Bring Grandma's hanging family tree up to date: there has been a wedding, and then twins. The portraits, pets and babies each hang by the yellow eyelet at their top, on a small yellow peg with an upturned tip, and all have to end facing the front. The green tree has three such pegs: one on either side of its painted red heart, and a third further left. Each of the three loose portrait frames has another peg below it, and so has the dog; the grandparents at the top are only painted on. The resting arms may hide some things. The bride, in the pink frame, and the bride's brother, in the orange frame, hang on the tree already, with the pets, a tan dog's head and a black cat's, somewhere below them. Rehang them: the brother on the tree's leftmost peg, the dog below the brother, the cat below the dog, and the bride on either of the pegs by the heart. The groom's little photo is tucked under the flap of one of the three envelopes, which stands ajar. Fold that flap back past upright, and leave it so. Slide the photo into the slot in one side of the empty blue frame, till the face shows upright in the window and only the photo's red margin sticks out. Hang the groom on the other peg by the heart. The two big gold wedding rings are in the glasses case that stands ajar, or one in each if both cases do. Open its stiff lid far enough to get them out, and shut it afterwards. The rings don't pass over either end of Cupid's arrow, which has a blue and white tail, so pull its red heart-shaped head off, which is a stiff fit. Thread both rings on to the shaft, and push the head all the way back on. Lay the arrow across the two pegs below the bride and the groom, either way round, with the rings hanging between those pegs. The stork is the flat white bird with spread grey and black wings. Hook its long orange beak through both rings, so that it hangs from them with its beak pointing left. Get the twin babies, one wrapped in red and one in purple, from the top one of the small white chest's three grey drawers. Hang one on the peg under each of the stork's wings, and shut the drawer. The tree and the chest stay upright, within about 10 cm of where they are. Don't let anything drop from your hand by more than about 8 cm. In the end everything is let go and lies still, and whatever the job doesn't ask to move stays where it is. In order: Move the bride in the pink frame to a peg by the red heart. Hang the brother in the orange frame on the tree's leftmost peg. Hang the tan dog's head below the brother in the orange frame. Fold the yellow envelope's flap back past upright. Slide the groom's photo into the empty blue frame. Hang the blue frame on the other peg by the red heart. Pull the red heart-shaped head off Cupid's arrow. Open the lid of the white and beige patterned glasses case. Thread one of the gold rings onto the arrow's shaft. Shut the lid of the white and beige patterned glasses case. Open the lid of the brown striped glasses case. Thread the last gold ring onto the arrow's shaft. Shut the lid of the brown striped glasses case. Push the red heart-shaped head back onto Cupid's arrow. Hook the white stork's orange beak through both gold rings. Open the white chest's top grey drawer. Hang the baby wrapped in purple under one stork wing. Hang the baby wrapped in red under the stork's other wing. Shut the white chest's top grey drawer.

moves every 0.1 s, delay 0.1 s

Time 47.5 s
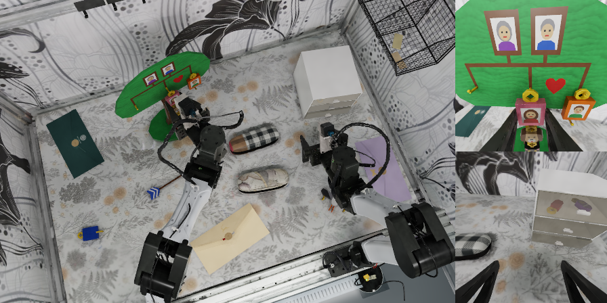C574 R571761339478542588596494527092 L466715348442501581581502558037

L499504501
L499504501
L499504501
L499504502
L499504502
L499503501
L499502501
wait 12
L497501501
L496502501
L497502501
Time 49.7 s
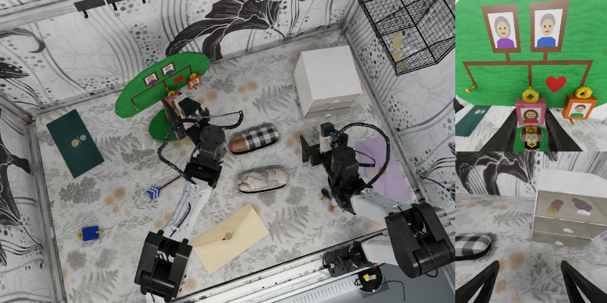C574 R571761339478542588596494527092 L466716348442501581581502558037

hold
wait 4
L499500501500501500490
L498499503500502500490
L497499504
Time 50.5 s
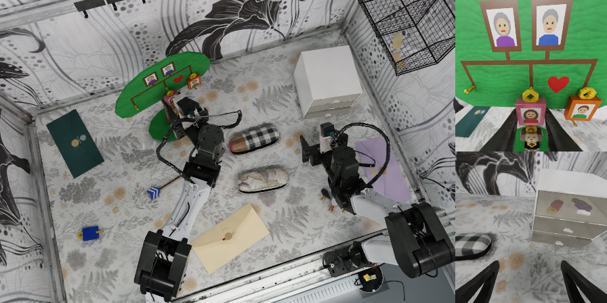C574 R571761339478542588596494527092 L465716349442502581581503558037

L496498504500503501490
L497498503
L499498502
L500498501
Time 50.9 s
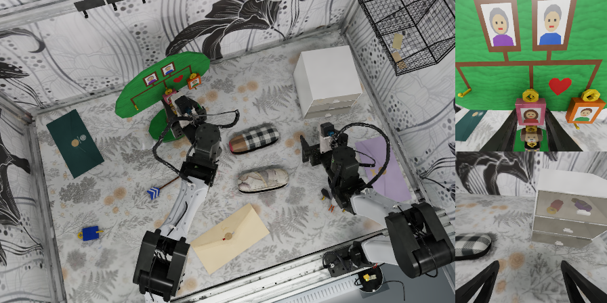C574 R571761339478542588596494527092 L464716350444502583583503556037

L500498500
L500498500
L499498499
L499497499
L499498499
L499498499
L499498499
L499497499
L499498499
L499498499
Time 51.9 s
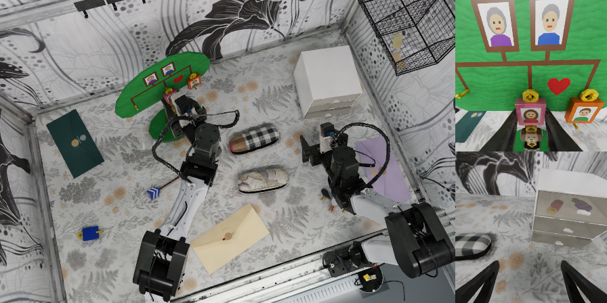C574 R571761339478542588596494527092 L464716350444502583583503556037

L499498499
L499498499
L499498499
hold
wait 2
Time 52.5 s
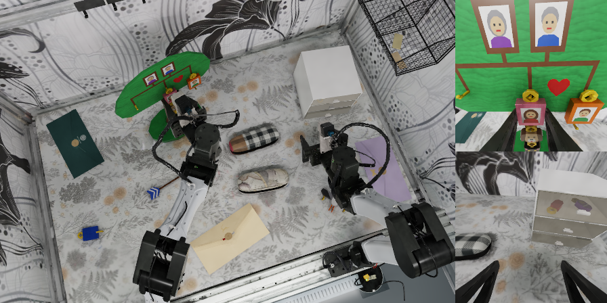C574 R571761339478542588596494527092 L464716350444501583583503556037

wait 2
L499500501
L498500502500502500490
L497500504
L497500504500503500490
L499500503
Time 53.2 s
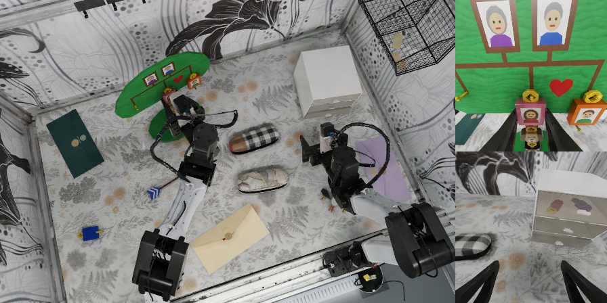C574 R571761339478542588596494527092 L463716350445501583583503555037

L501500502
L502500501
L502499501
hold
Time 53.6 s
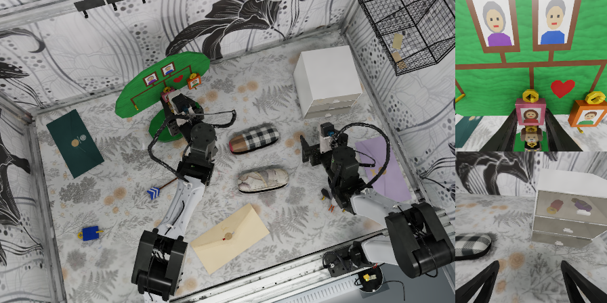C574 R571761339478542588596494527092 L463716351446502584584503554037

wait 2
L501501500
L500503500
L500503500
L500503500
L500502500500500500517
